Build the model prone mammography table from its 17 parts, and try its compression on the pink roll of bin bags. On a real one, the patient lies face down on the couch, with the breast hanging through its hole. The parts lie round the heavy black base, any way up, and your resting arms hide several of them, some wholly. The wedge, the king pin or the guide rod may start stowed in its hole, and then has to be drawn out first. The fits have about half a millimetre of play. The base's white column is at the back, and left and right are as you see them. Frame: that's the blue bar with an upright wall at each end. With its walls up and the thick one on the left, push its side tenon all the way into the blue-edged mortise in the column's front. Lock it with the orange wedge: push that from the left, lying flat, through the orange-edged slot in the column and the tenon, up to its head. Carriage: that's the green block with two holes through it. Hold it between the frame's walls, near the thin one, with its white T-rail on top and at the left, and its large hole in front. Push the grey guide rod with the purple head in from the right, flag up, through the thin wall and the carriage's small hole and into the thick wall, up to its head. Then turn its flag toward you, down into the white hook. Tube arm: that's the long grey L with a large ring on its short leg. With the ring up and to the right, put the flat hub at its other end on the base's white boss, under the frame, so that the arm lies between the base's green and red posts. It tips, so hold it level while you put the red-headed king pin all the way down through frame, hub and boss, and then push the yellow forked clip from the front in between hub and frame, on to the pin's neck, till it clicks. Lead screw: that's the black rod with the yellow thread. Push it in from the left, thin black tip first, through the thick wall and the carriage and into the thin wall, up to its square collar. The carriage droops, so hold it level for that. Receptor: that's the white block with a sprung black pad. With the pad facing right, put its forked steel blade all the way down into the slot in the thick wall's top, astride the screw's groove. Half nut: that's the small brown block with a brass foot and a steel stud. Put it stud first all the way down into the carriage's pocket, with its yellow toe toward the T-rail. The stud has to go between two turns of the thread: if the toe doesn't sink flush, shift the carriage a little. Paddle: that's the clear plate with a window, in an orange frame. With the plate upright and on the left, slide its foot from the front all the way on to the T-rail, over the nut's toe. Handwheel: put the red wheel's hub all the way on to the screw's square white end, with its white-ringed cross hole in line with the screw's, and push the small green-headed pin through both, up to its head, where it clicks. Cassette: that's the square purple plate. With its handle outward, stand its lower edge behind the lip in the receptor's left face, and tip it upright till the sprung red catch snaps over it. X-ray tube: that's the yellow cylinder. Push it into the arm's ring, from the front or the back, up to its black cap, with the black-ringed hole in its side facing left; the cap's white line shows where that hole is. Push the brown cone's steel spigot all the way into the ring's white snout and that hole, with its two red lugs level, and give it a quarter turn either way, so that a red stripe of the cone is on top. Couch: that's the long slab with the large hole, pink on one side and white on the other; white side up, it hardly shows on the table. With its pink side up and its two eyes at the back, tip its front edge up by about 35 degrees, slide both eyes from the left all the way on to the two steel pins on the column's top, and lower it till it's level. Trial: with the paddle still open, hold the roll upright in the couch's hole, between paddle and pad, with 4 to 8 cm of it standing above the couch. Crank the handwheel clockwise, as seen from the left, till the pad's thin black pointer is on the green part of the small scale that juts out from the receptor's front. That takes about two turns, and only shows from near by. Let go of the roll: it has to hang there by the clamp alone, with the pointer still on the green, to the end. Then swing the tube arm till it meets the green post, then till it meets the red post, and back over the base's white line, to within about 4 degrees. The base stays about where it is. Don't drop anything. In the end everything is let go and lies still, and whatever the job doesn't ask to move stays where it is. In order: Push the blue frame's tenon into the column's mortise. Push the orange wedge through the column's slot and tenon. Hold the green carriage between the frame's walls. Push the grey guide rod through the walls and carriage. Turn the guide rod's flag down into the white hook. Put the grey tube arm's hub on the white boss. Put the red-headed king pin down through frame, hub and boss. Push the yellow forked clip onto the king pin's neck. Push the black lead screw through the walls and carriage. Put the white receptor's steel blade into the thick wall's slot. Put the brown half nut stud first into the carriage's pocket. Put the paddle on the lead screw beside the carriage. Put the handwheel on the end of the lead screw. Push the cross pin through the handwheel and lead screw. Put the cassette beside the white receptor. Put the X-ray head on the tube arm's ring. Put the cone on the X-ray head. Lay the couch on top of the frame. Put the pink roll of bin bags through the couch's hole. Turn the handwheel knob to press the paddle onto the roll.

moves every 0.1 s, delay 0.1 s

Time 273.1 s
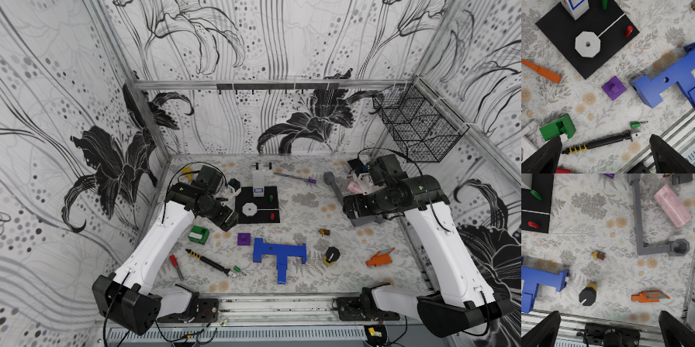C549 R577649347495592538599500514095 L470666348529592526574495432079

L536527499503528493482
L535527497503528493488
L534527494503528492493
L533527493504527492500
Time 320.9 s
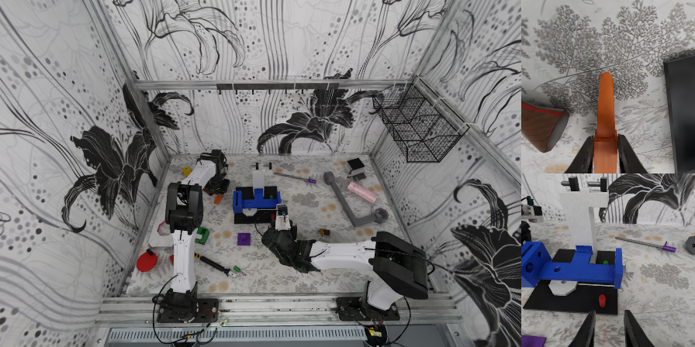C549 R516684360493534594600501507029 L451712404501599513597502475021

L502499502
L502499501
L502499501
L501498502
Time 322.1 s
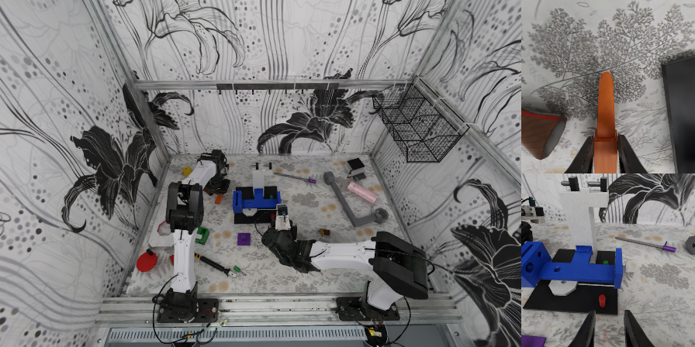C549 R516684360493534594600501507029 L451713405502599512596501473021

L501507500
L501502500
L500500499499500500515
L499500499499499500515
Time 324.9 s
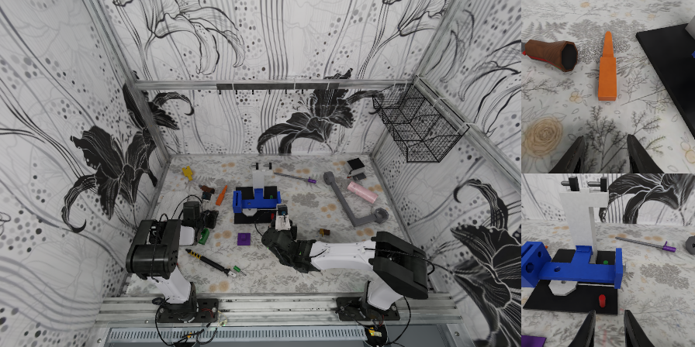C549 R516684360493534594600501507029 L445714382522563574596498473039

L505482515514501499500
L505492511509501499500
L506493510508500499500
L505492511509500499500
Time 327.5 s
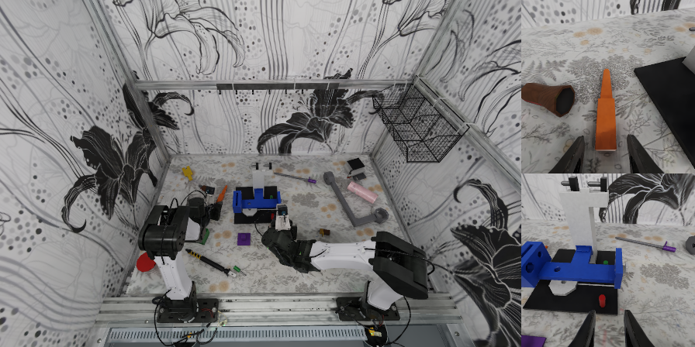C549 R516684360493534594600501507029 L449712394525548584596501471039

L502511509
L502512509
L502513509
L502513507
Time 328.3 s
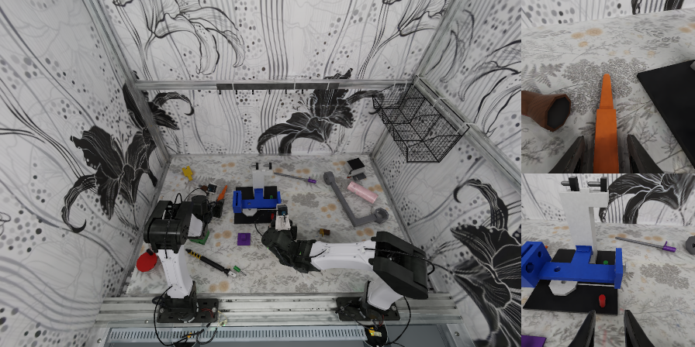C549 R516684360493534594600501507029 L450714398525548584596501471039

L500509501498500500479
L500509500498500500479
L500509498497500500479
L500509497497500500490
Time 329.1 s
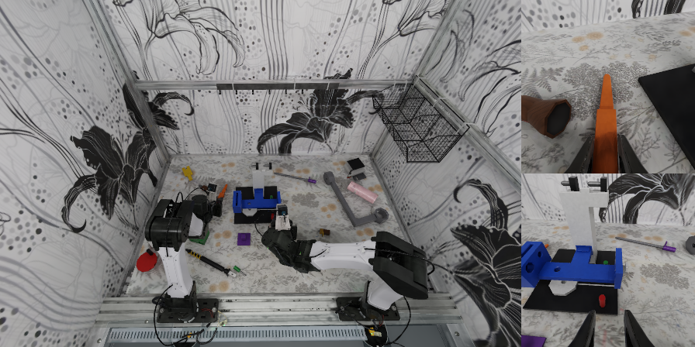C549 R516684360493534594600501507029 L450714400525546585596501472021

L500508495496500500490
L500508495496500500490
L500508495496500501490
L500508495497500501490
L500507496
L500507496
L500507496
L500506496
L500507496
L500506496
L500506496
L500506496
L500506496
L500506496
L500492499499500500490
L499478502500500500490
L500462504499503501490
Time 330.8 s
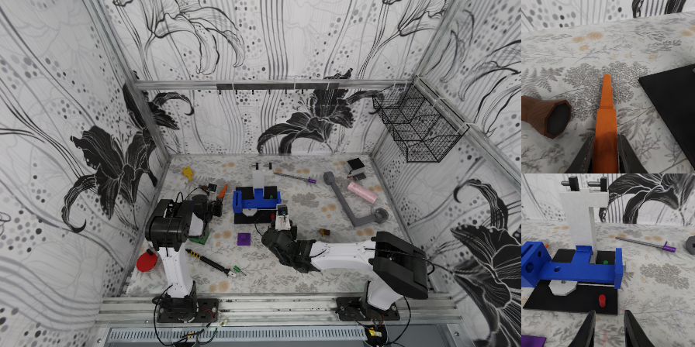C549 R516684360493534594600501507029 L450714400524547585596501472021

L502448506499507502490
L506446512501514504490
L510446518504521504490
L511454518505526503490
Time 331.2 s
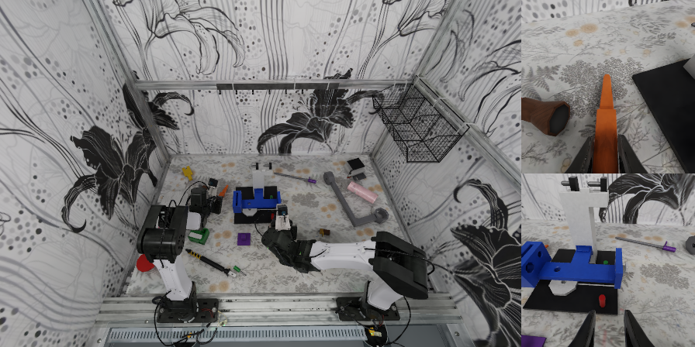C549 R516684360493534594600501507029 L451710399526557578595500468021

L512460515505528502490
L514462512506530501490
L515464511507532499490
L514467509508532497490
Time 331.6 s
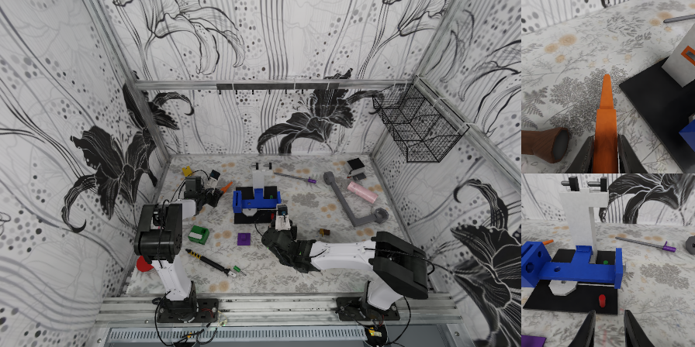C549 R516684360493534594600501507029 L452704402540562567586501448021

L512467508509532495490
L510465507511532494490
L508463508512533493490
L505464507513533492490
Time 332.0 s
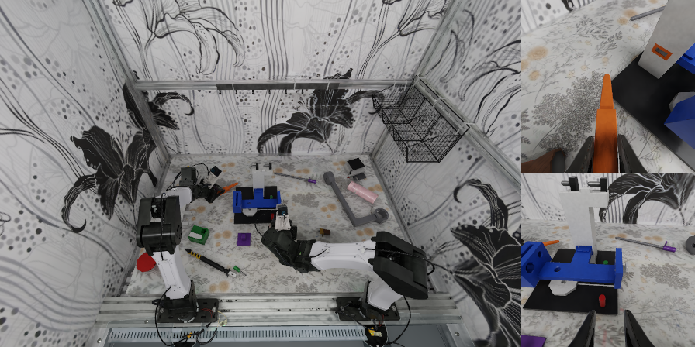C549 R516684360493534594600501507029 L455701404560563550566496425021

L503467506514532491490
L500479503513532491490
L498488502513532492490
L505497500513531491490
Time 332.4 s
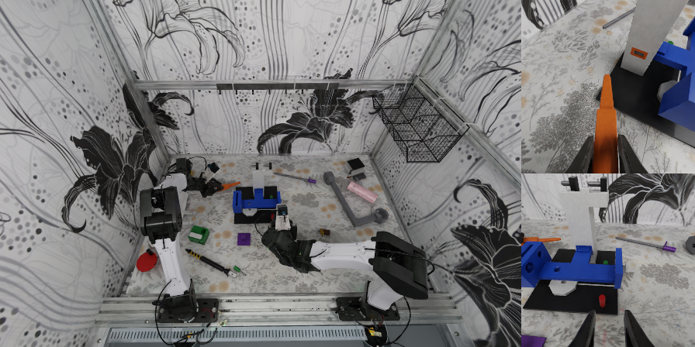C549 R516684360493534594600501507029 L454699407575559532542496409021

L512499496512528491490
L515493494511521491490
L518484497512514492490
L519476502512508493490
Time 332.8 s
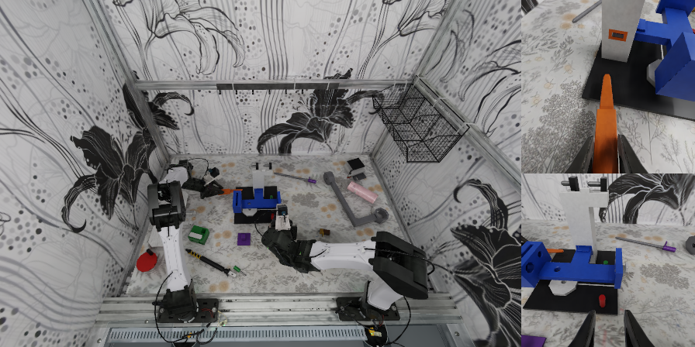C549 R516684360493534594600501507029 L454706406582556514520495402021

L519474508512504493490
L517474510512502493490
L513474511512500493490
L511472513512499494490
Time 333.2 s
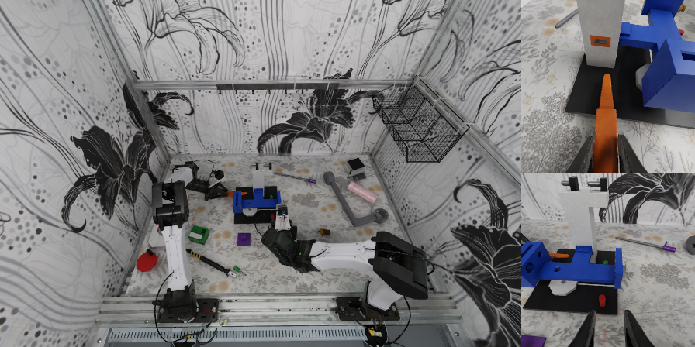C549 R516684360493534594600501507029 L460708403583555508513495401021

L510468515513499494490
L511465517514499494490
L509463516514499494490
L508462515514500494490
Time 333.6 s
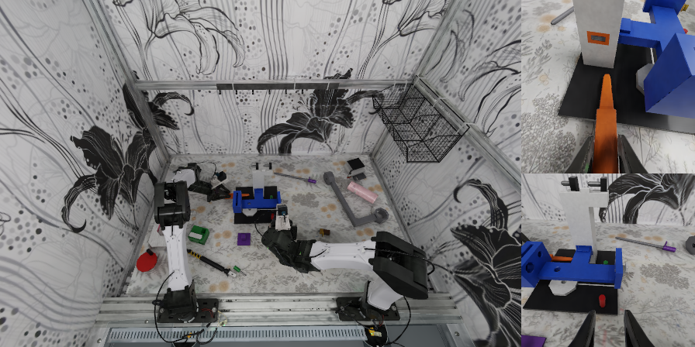C549 R516684360493534594600501507029 L462710402583555508513494401021

L504461516514500494490
L503460516514499494490
L502460516514499494490
L502460516514499494490
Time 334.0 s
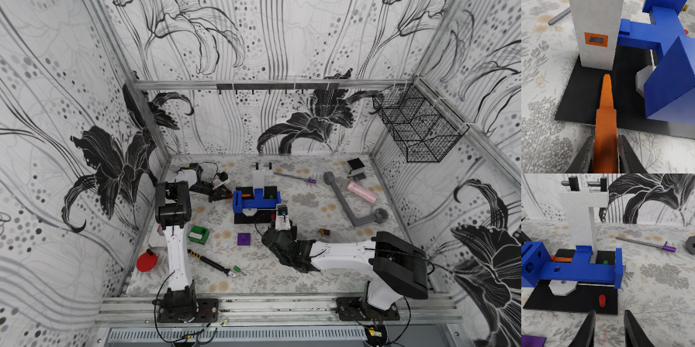C549 R516684360493534594600501507029 L464710402584554507513494401021

L503464513513500494490
L503474510510500495490
L501487506505500497490
L500497503
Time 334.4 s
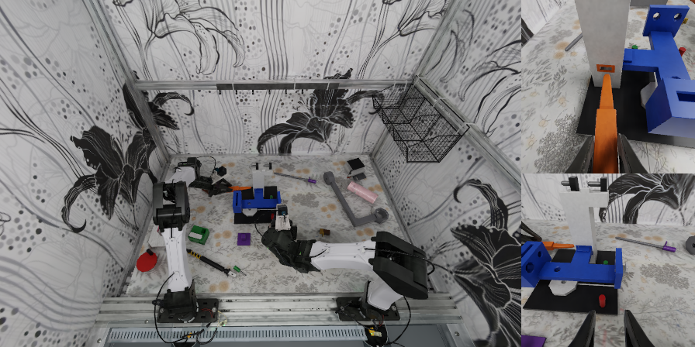C549 R516684360493534594600501507029 L465701406586549513513504401021

L499502501
L498502500
L498503500
L498503500
L498502500
L498502500
L499502500
L499502500
L499502500
L499503500
L499503500
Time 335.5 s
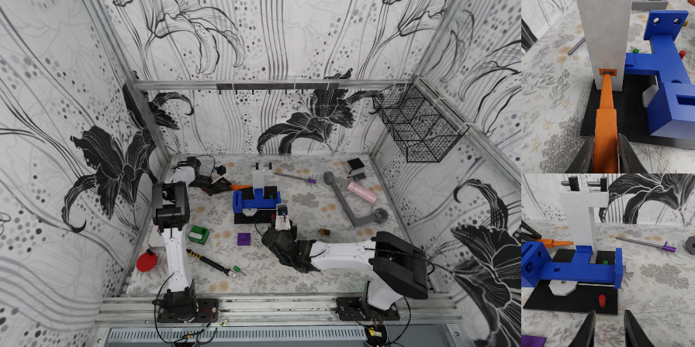C549 R516684360493534594600501507029 L465700406587548514513505401021

L500504499
L500503499
L502506500
L504508500500501500490
L504508500
L504508500
L504508499
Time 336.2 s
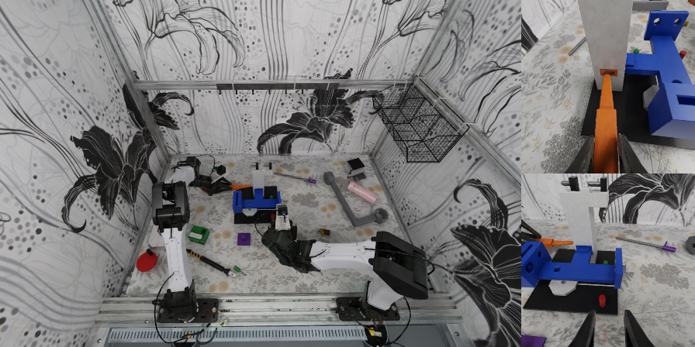C549 R516684360493534594600501507029 L465700407586548514513506401021

L504508499
L503508499
L502507498
L502505498
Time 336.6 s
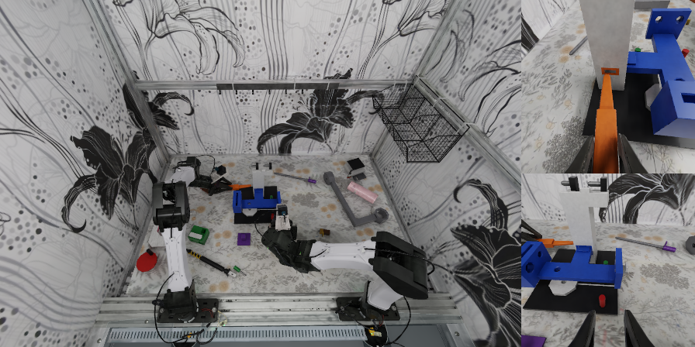C549 R516684360493534594600501507029 L465700407586548515513507401021

L502502498
L501501499
hold
hold
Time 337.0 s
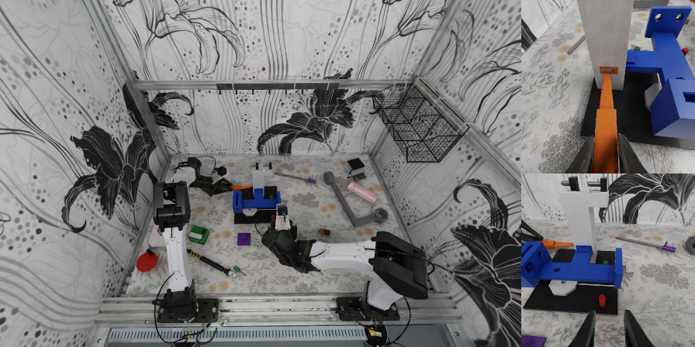C549 R516684360493534594600501507029 L465701407587548514513506401021

hold
L500499499
L502497499500501499490
L501497499
L501497499
L501497500
L501496500
L501496500
L501496500
L501496501
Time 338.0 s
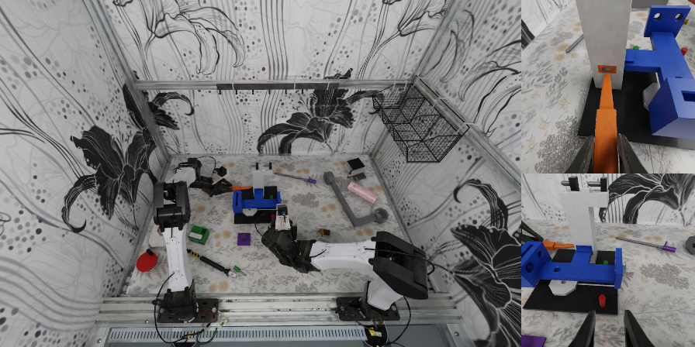C549 R516684360493534594600501507029 L465702406587548513513505401021

L501496501
L501496502
L501496502
L501497501
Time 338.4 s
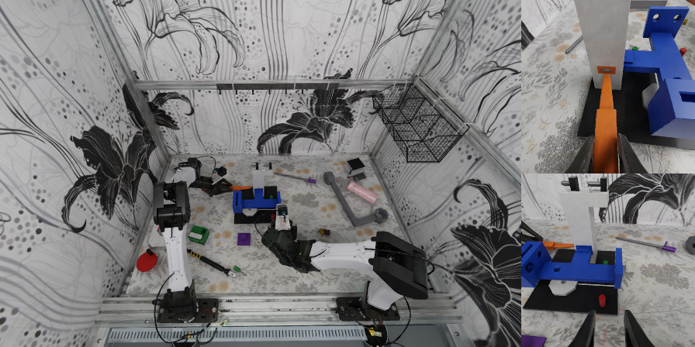C549 R516684360493534594600501507029 L465701406587548513512505401021

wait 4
L501500500
L502500500501500501490
L503500500
L503500501
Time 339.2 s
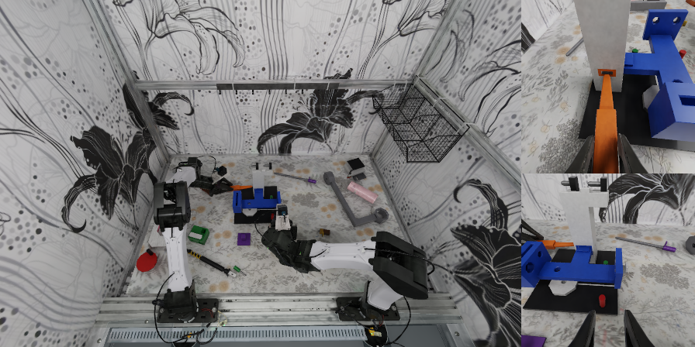C549 R516684360493534594600501507029 L466701406587547513512506401021

L502500500500500501490
L502500500
L503500501500500501490
L505500501499501501490
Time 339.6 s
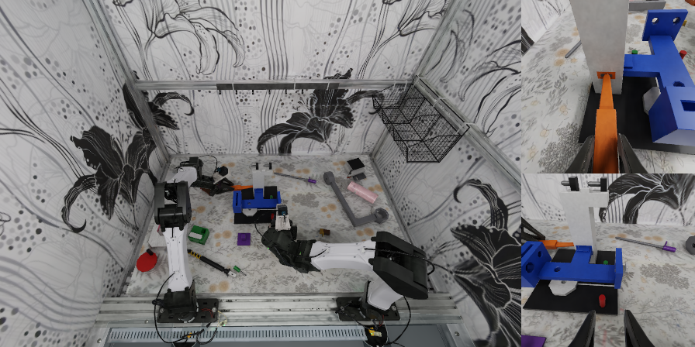C549 R516684360493534594600501507029 L467701407587547513511507401021

L507500502
L509500502
L508500502499501500490
L506500503
L503500503
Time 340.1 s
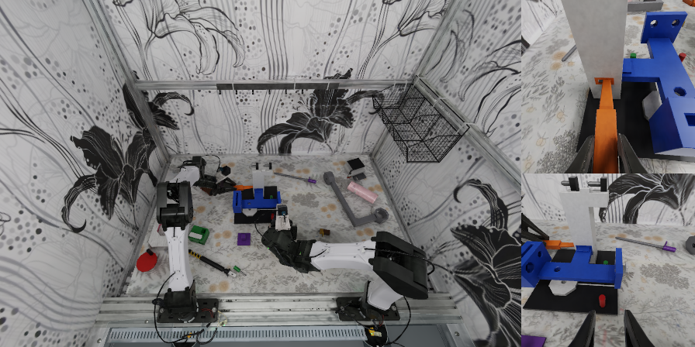C549 R516684360493534594600501507029 L470701407587547511509507401021

L502500501
hold
hold
hold
hold
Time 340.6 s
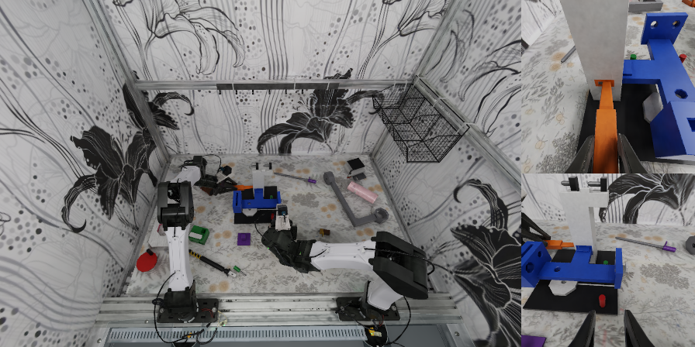C549 R516684360493534594600501507029 L471701407587547510508506401021

hold
hold
hold
L502500502
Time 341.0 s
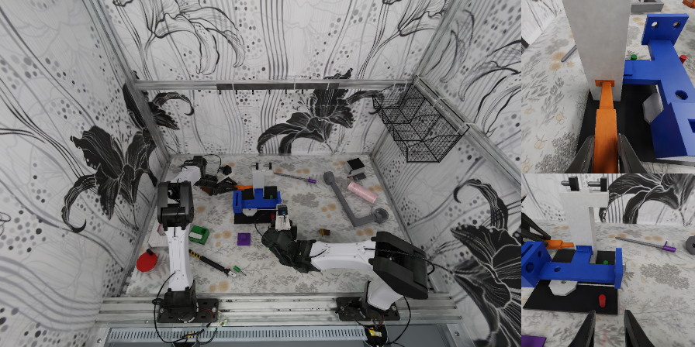C549 R516684360493534594600501507029 L471701407587547510509505401021

L504500502501501501490
L513500502500503501490
L518500503500504501490
L516500503500503501490
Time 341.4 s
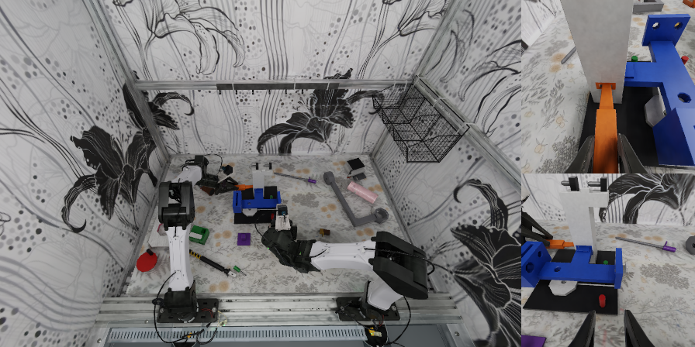C549 R516684360493534594600501507029 L473701408587548510508506400021

L517500501499503500490
L518500501500503500490
L519500501500504501490
L517500501500503501490
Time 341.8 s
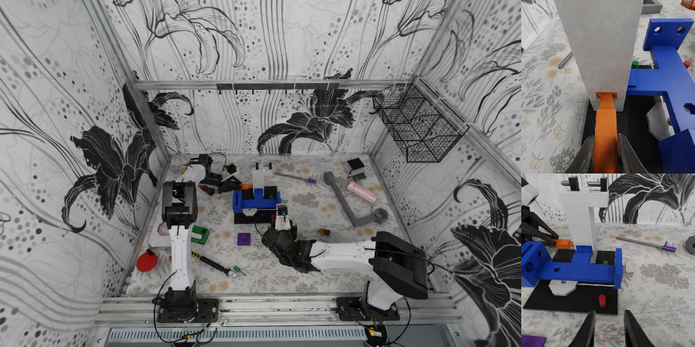C549 R516684360493534594600501507029 L477701408588547507506505400021

L511500501
L510500500
L507500501
L508500501
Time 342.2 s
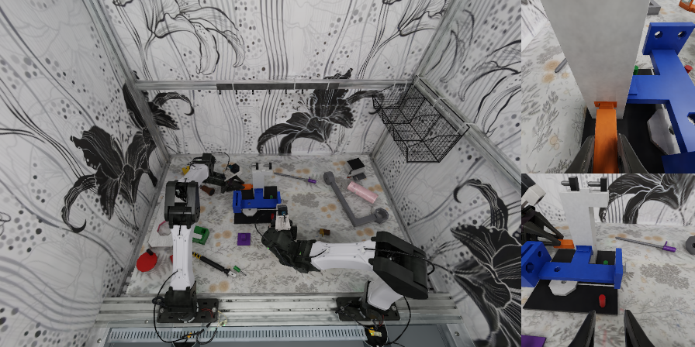C549 R516684360493534594600501507029 L479701409588547506504504400021

L509500501501502501490
L510499500
L511498499501503500490
L511499499
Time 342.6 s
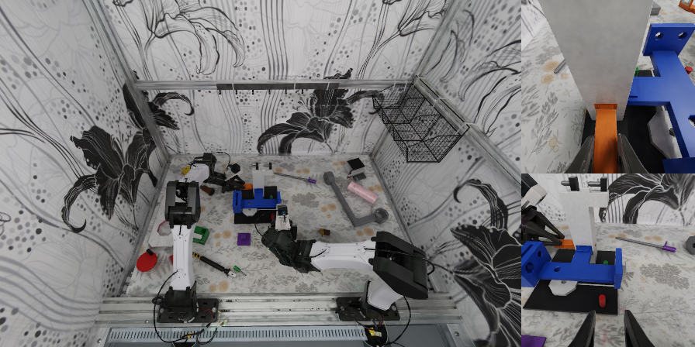C549 R516684360493534594600501507029 L480701409588547506504504400021

L511499499
L511499499501503500490
L510499499501503500490
L510499499502503500490
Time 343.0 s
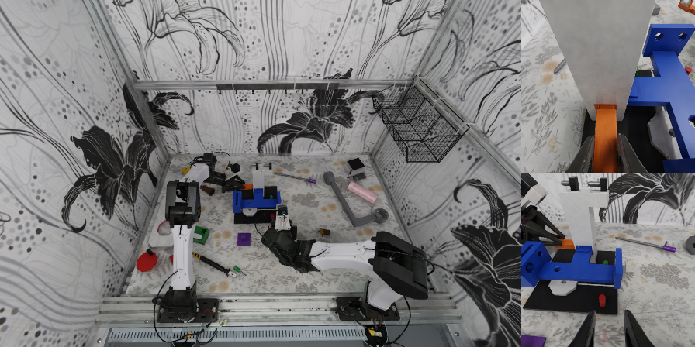C549 R516684360493534594600501507029 L480701409588547505504503400021

L509499499
L508499498
L507499498
L507499498
L507499498
L507499498
L506499498
L506499498
L506499498
L506499498
L506499498
L506499498
L506499498
